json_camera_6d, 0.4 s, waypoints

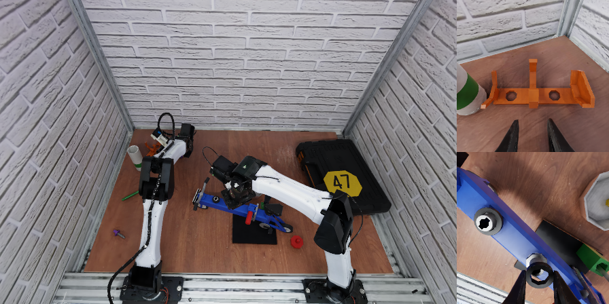R 26 180 813, -8 50 86, 88 -37 29, 28. L -326 -12 1080, -81 4 59, 39 -71 58, 29. Camera 891, 2 -63 -78
{"right": {"position": [0.026, 0.180, 0.813], "rotation": [-0.461, -0.785, 0.414, 0.884, -0.367, 0.290], "gripper": 0.028}, "left": {"position": [-0.326, -0.012, 1.080], "rotation": [-0.445, -0.698, -0.561, 0.390, -0.715, 0.580], "gripper": 0.029}}

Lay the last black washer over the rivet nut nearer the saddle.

{"right": {"position": [0.026, 0.183, 0.815], "rotation": [-0.468, -0.781, 0.414, 0.881, -0.373, 0.292], "gripper": 0.000}, "left": {"position": [-0.326, -0.012, 1.080], "rotation": [-0.444, -0.699, -0.561, 0.394, -0.714, 0.579], "gripper": 0.028}}
